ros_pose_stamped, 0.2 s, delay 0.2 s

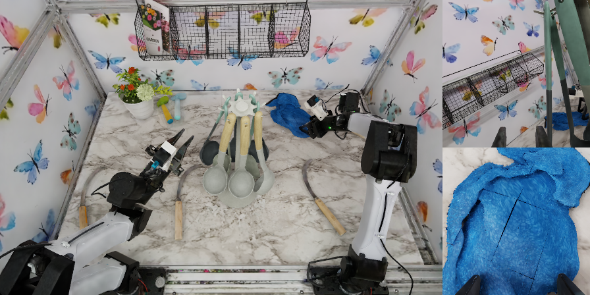R 561 -298 18, 54 50 -68, 68 -74 0, 66. L 294 131 305, 72 -61 33, -49 -78 -38, 22. Camera -106 31 835, 56 1 -83, 0 -100 -2
right_pose: {position: {x: 0.5608, y: -0.2975, z: 0.0185}, orientation: {x: -0.853, y: -0.332, z: -0.376, w: 0.145}}
right_gripper: {position: 0.0664}
left_pose: {position: {x: 0.2940, y: 0.1313, z: 0.3052}, orientation: {x: 0.490, y: -0.306, z: 0.807, w: 0.119}}
left_gripper: {position: 0.0220}

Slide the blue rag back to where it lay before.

right_pose: {position: {x: 0.5651, y: -0.2969, z: 0.0487}, orientation: {x: -0.845, y: -0.334, z: -0.392, w: 0.145}}
right_gripper: {position: 0.0681}
left_pose: {position: {x: 0.2939, y: 0.1313, z: 0.3052}, orientation: {x: 0.490, y: -0.306, z: 0.808, w: 0.120}}
left_gripper: {position: 0.0228}
